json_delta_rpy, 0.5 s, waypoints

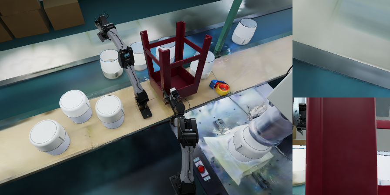R 161 278 906, -4 94 33, 100 2 6, 48. L -104 894 976, -12 71 -70, 95 29 13, 50. Camera -232 -342 1816, 21 54 -82, 93 -38 -1

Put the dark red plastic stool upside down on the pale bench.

{"right": {"position": {"x": 1.4, "y": -34.5, "z": -51.5}, "rotation": {"roll": -8.3, "pitch": 0.7, "yaw": -1.3}, "grip": 0.47}, "left": {"position": {"x": 0.1, "y": 0.0, "z": -0.2}}}
